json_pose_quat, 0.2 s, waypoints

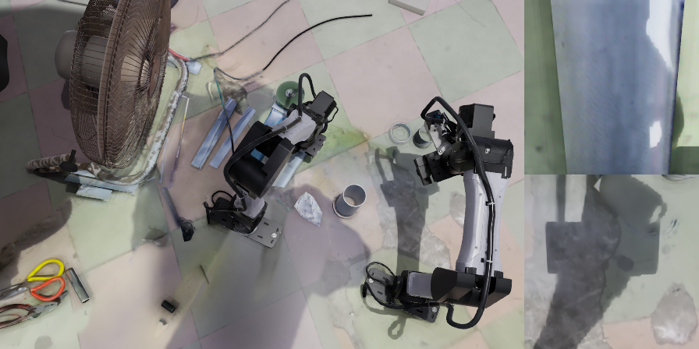R 278 -147 255, 23 6 -97, 69 -71 12, 91. L 278 172 15, 12 -3 -99, -13 -99 1, 37. Camera -189 85 1258, 26 12 -96, 42 -91 0
{"right": {"position": [0.278, -0.147, 0.255], "rotation": [0.016, 0.917, 0.381, 0.120], "gripper": 0.091}, "left": {"position": [0.278, 0.172, 0.015], "rotation": [0.010, 0.996, -0.065, 0.063], "gripper": 0.037}}

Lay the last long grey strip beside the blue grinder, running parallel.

{"right": {"gripper": 0.092}, "left": {"position": [0.284, 0.172, 0.019], "rotation": [0.005, 0.995, -0.066, 0.077], "gripper": 0.031}}
